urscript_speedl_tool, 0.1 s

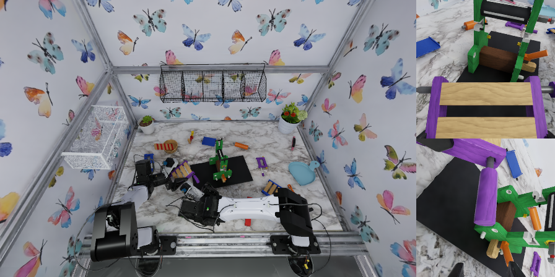R -9 751 323, -2 55 84, 51 -71 48, 36. L -128 760 402, 82 33 46, 51 -8 -85, 83. Camera 881, 0 78 63, 100 0 0

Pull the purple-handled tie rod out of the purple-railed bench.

speedl(in_tool([0.066, -0.019, -0.053, 0.22, 0.24, 0.52]), a=5) # right
rq_move(156) # right
speedl(in_tool([0.000, 0.004, 0.001, 0.00, 0.00, 0.00]), a=5) # left
rq_move(142) # left
